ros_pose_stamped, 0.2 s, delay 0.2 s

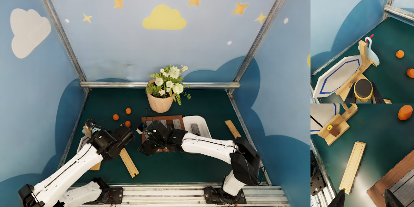R 206 107 137, 16 65 -75, 77 -56 -32, 60. L 205 325 241, 58 63 -52, 71 -70 -5, 19. Camera -125 58 890, 64 -1 -77, 0 -100 2
right_pose: {position: {x: 0.2056, y: 0.1066, z: 0.1374}, orientation: {x: -0.855, y: -0.376, z: -0.218, w: 0.282}}
right_gripper: {position: 0.0596}
left_pose: {position: {x: 0.2048, y: 0.3253, z: 0.2408}, orientation: {x: -0.810, y: -0.326, z: -0.440, w: 0.210}}
left_gripper: {position: 0.0186}

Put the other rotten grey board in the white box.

right_pose: {position: {x: 0.2071, y: 0.1152, z: 0.1458}, orientation: {x: -0.844, y: -0.383, z: -0.228, w: 0.298}}
right_gripper: {position: 0.0606}
left_pose: {position: {x: 0.1961, y: 0.3495, z: 0.2441}, orientation: {x: -0.763, y: -0.372, z: -0.468, w: 0.245}}
left_gripper: {position: 0.0002}
